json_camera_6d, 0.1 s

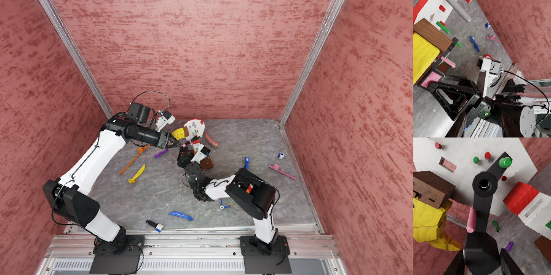R -105 61 849, -33 -72 61, 54 39 75, 34. L -126 28 727, 80 29 52, 54 2 -84, 37. Camera 889, 0 -64 -77
{"right": {"position": [-0.105, 0.061, 0.849], "rotation": [0.778, -0.574, -0.256, 0.535, 0.391, 0.749], "gripper": 0.034}, "left": {"position": [-0.126, 0.028, 0.727], "rotation": [0.256, -0.957, 0.137, 0.539, 0.024, -0.842], "gripper": 0.037}}

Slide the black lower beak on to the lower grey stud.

{"right": {"position": [-0.107, 0.057, 0.853], "rotation": [0.771, -0.589, -0.242, 0.533, 0.389, 0.752], "gripper": 0.000}, "left": {"position": [-0.125, 0.028, 0.727], "rotation": [0.256, -0.957, 0.138, 0.538, 0.022, -0.843], "gripper": 0.036}}
